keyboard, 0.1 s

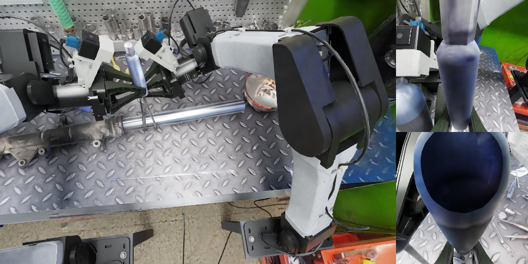R -111 433 280, -90 26 -34, -29 20 94, 22. L -101 372 246, 94 21 26, 30 -18 -94, 21. Camera 552, 4 93 38, 100 -5 0

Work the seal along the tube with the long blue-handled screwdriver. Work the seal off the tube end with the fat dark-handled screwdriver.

R> a2 s1 x22 L> a1 s3 x21
